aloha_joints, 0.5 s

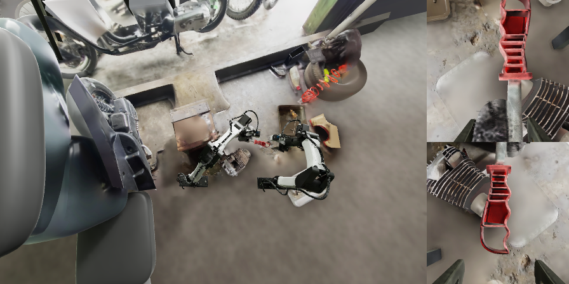R joints -15 92 67 -70 -33 -95, 276 -271 346, 8 55 -83, 98 -21 -4, 65. L joints -40 128 105 -48 35 54, 321 -105 312, -17 -61 -78, -98 20 6, 50. Camera 73 141 1244, 22 1 -98, 3 -100 -1
[-0.699, 2.239, 1.834, -0.842, 0.615, 0.946, 0.53, -0.270, 1.613, 1.174, -1.218, -0.585, -1.651, 0.69]

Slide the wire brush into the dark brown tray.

[-0.699, 2.239, 1.834, -0.842, 0.615, 0.946, 0.09, -0.217, 1.540, 1.139, -1.168, -0.642, -1.562, 0.69]
